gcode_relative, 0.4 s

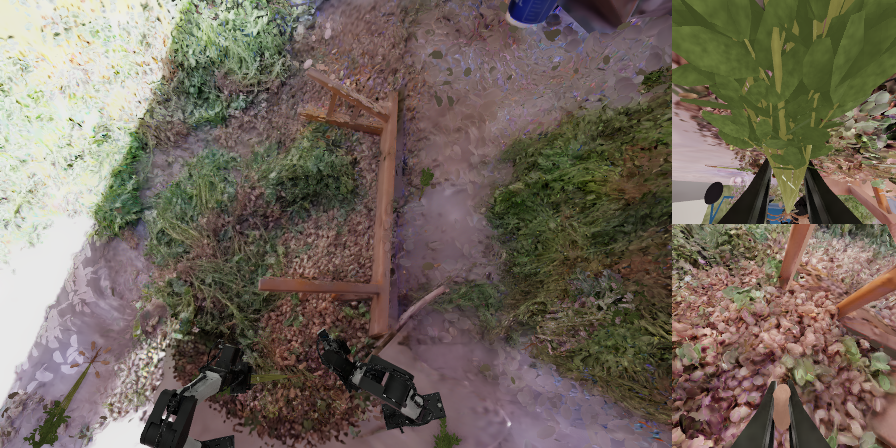R 285 -109 95, 70 26 -67, 42 -91 8, 11. L 205 187 78, -8 -41 -91, 99 -15 -2, 32. Camera 70 -101 1520, 44 -8 -89, -18 -98 0

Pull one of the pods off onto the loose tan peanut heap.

T1 G91 G1 X55.3 Y-7.1 Z-7.5 A4.8 B-4.7 C-3.3 S10.5
T2 G91 G1 X0.0 Y0.0 Z0.0 A-0.2 B0.0 C0.0 S0.2
